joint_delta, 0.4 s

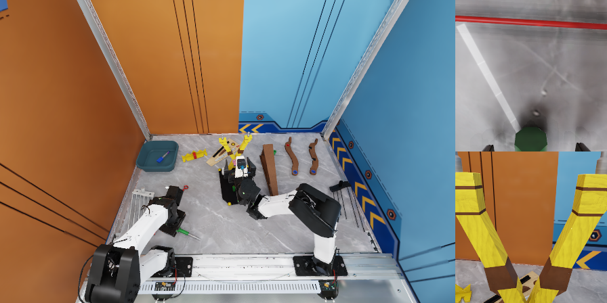R joints 54 110 52 66 47 -5, 381 14 203, 99 12 8, 12 -99 0, 94. L joints -9 64 31 -55 -3 -78, 151 293 23, 3 6 -100, 93 -37 1, 54. Camera -129 51 876, 64 1 -76, 0 -100 -1

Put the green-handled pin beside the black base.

R500500500500500500501 L501500486513505510501
